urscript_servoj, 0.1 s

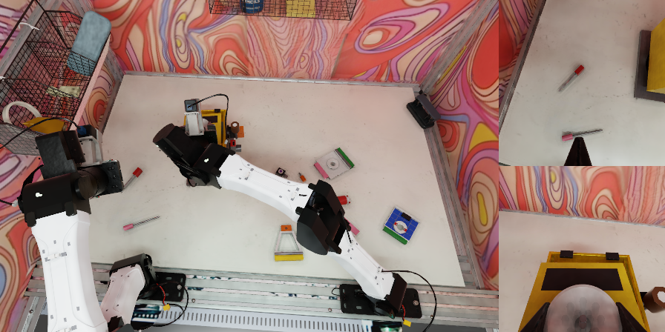R joints 64 140 133 -33 50 31, 388 190 192, 90 10 -41, 12 -99 3, 50. L joints 21 50 64 -68 4 5, 208 372 233, 56 15 -81, 26 -97 0, 0. Camera -87 24 853, 48 3 -88, 6 -100 0
servoj([1.1145, 2.4466, 2.3240, -0.5689, 0.8746, 0.5434]) # right
rq_move(116) # right
servoj([0.3712, 0.8779, 1.1116, -1.1805, 0.0691, 0.0881]) # left
rq_move(255) # left

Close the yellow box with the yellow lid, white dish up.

servoj([1.1127, 2.4323, 2.3385, -0.6084, 0.9017, 0.5305]) # right
rq_move(237) # right
